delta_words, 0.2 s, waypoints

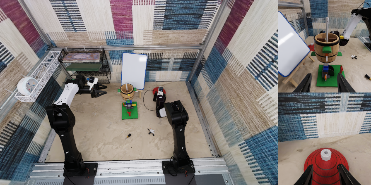R 171 840 672, 13 17 98, 99 1 -13, 41. L -244 653 548, 98 15 10, 10 1 -100, 45. Camera 902, -1 78 62, 100 1 0

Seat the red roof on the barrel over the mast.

R right 4 down 3 away 1 tipright 1 L right 0 tipaway 0 open 1
